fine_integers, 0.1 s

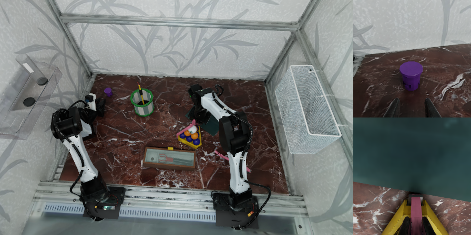R 384 -130 48, -2 2 -100, -43 -90 -1, 11. L 506 429 44, 97 -23 -9, -24 -97 0, 30. Camera -139 -43 972, 51 3 -86, 6 -100 0
38373,-12975,4810,-30495,6892,381,1098,50574,42949,4412,21914,-2644,20076,3019

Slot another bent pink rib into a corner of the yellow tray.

37792,-12887,4587,-30568,6799,804,0,50577,42949,4427,21901,-2667,20086,2958
